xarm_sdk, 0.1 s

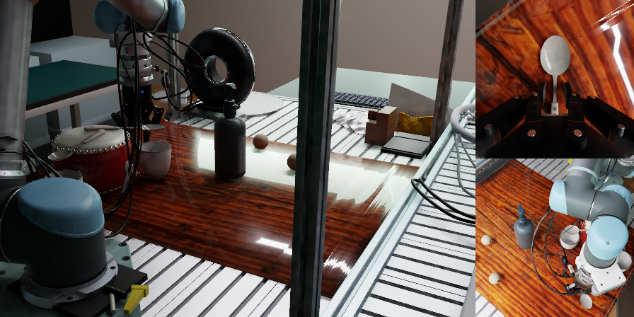R 546 298 18, -1 0 -100, 86 -51 -1, 30. Camera -516 -587 507, 81 45 -37, 49 -87 0
arm.set_servo_cartesian([545.9, 297.5, 17.7, -179.7, 0.1, 59.7])
arm.set_gripper_position(290)

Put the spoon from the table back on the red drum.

arm.set_servo_cartesian([546.5, 296.9, 13.8, -179.7, 0.1, 59.6])
arm.set_gripper_position(287)
